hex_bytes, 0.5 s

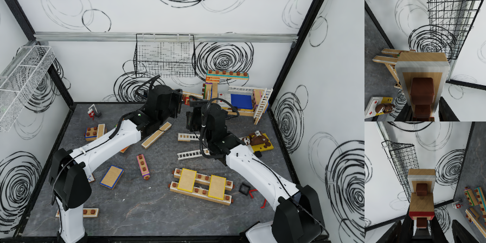R 39 573 548, -36 22 91, -12 95 -28, 63. L -5 576 606, 40 29 87, 12 -96 26, 31. Camera 897, 1 77 64, 100 -1 0

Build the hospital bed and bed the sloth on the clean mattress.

80E80D8A88008008004BD8047F8801800800800FFF
